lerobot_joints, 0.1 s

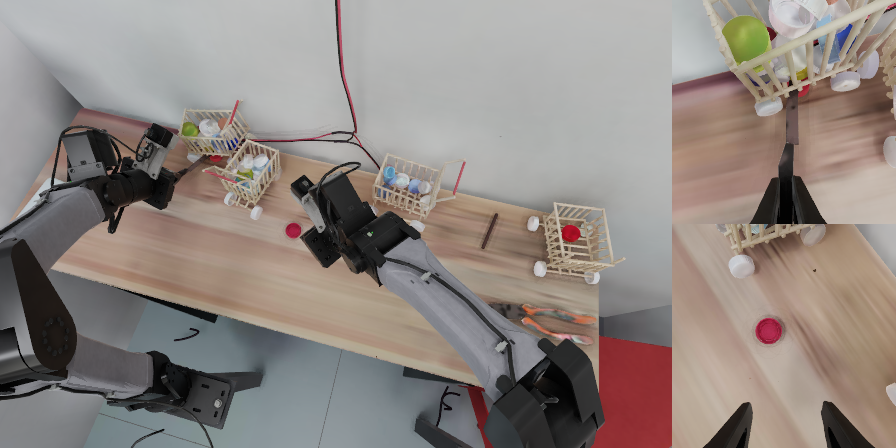R joints 51 125 103 -38 -3 -5, 335 119 92, 27 43 -86, 83 -56 -2, 53. L joints 29 97 55 -12 22 36, 384 455 72, 64 -7 -76, -21 -97 -9, 10. Camera 109 33 751, 35 9 -93, 25 -97 0
{"right_j1.pos": 50.8, "right_j2.pos": 125.0, "right_j3.pos": 103.4, "right_j4.pos": -37.7, "right_j5.pos": -3.3, "right_j6.pos": -4.8, "right_grip.pos": 57, "left_j1.pos": 28.8, "left_j2.pos": 97.3, "left_j3.pos": 55.0, "left_j4.pos": -12.2, "left_j5.pos": 22.4, "left_j6.pos": 35.7, "left_grip.pos": 11}

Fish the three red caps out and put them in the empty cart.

{"right_j1.pos": 53.1, "right_j2.pos": 131.6, "right_j3.pos": 110.1, "right_j4.pos": -34.2, "right_j5.pos": -0.4, "right_j6.pos": -1.6, "right_grip.pos": 58, "left_j1.pos": 30.2, "left_j2.pos": 94.9, "left_j3.pos": 53.5, "left_j4.pos": -18.6, "left_j5.pos": 20.2, "left_j6.pos": 39.2, "left_grip.pos": 0}
